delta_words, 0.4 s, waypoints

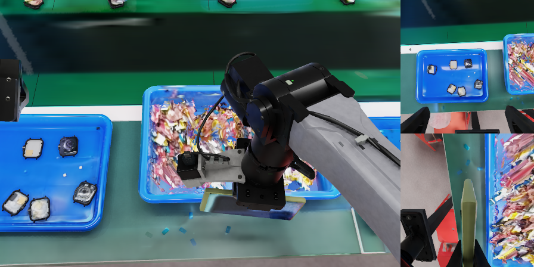R 87 560 196, -11 99 -11, 4 12 99, 11. L -258 391 267, 0 88 48, 100 0 -1, 92. Camera 715, 3 88 48, 100 -3 0

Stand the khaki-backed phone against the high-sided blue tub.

R right 14 down 40 away 6 tipaway 2 ccw 8 tipright 5 close 11 L right 1 away 1 tipaway 0 open 1
